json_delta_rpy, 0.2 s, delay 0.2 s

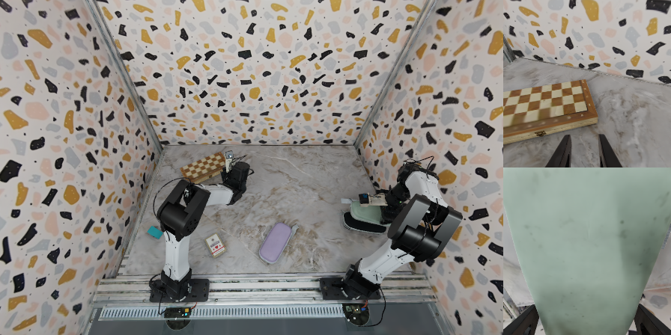R 249 -472 118, -1 2 -100, 98 -18 -1, 85. L 487 151 131, 91 30 -31, 32 -95 3, 25. Camera -145 62 870, 64 -2 -77, -1 -100 1

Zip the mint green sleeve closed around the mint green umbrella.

{"right": {"position": {"x": 0.4, "y": -0.2, "z": 0.0}, "grip": 0.48}, "left": {"position": {"x": 0.2, "y": -0.3, "z": 0.9}, "rotation": {"roll": -0.3, "pitch": 0.0, "yaw": 0.1}}}
